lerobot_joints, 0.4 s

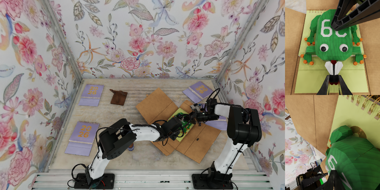R joints -9 110 61 -37 -57 11, 345 -214 57, 17 83 -53, -21 -50 -84, 0. L joints -61 118 74 -4 -11 -14, 279 -140 48, 49 -49 -73, -70 -72 2, 13. Camera -136 65 878, 64 -1 -77, 0 -100 1
{"right_j1.pos": -8.8, "right_j2.pos": 110.0, "right_j3.pos": 60.8, "right_j4.pos": -36.7, "right_j5.pos": -57.4, "right_j6.pos": 10.8, "right_grip.pos": 0, "left_j1.pos": -60.9, "left_j2.pos": 118.2, "left_j3.pos": 74.1, "left_j4.pos": -3.7, "left_j5.pos": -10.8, "left_j6.pos": -13.6, "left_grip.pos": 14}

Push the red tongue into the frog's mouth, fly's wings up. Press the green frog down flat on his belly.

{"right_j1.pos": -9.1, "right_j2.pos": 111.2, "right_j3.pos": 59.9, "right_j4.pos": -37.3, "right_j5.pos": -51.0, "right_j6.pos": 10.8, "right_grip.pos": 0, "left_j1.pos": -61.1, "left_j2.pos": 118.2, "left_j3.pos": 74.0, "left_j4.pos": -3.7, "left_j5.pos": -10.8, "left_j6.pos": -13.9, "left_grip.pos": 43}
